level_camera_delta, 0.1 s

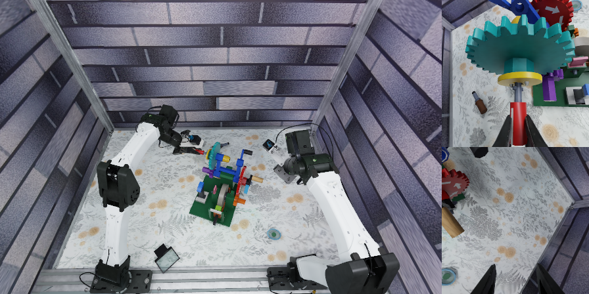R 234 646 435, 2 83 55, 70 -41 59, 46. L -97 704 552, 75 66 -1, -29 31 -91, 16. Camera 903, 0 78 63, 100 0 0

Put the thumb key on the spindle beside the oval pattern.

R500500500500500500501 L502499500501500499484
